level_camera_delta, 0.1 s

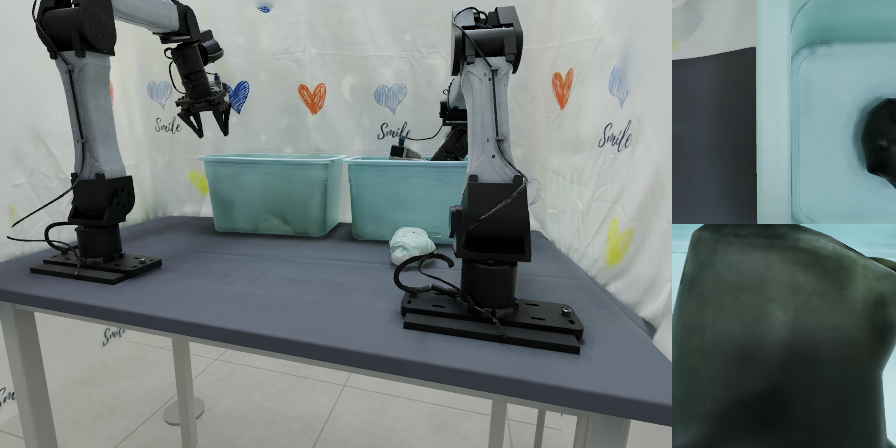R 174 141 883, -55 81 19, 23 -7 97, 86. L -303 -23 972, 14 92 38, 97 -6 -22, 66. Camera 214, 0 21 98, 100 0 0

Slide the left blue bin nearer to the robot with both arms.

R502479500500500498501 L500500500500500500499
